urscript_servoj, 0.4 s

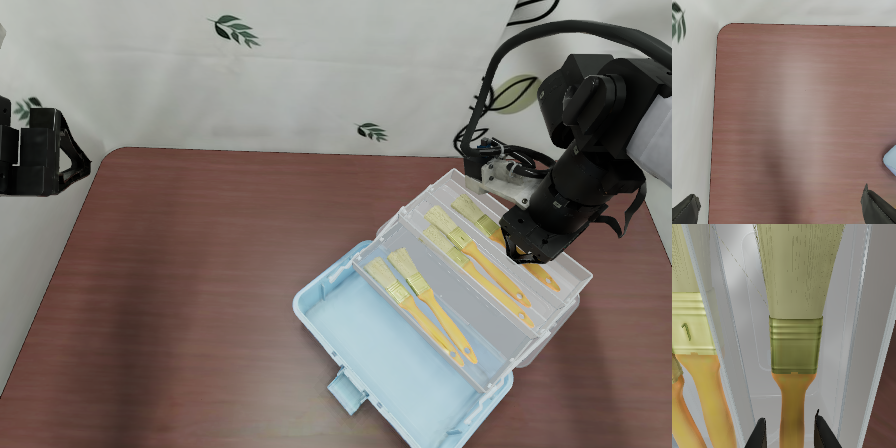R joints 2 98 81 -74 1 -40, 305 -221 118, -1 0 -100, 67 -75 0, 25. L joints 13 78 98 -84 6 11, 277 281 297, 46 1 -89, 3 -100 0, 92. Camera 74 3 573, 49 2 -87, 4 -100 0
servoj([0.0338, 1.7147, 1.4134, -1.2861, 0.0100, -0.6930]) # right
rq_move(185) # right
servoj([0.2305, 1.3552, 1.7105, -1.4612, 0.1001, 0.1843]) # left
rq_move(0) # left

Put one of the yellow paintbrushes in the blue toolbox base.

servoj([0.0319, 1.7216, 1.3864, -1.2652, 0.0088, -0.6949]) # right
rq_move(196) # right
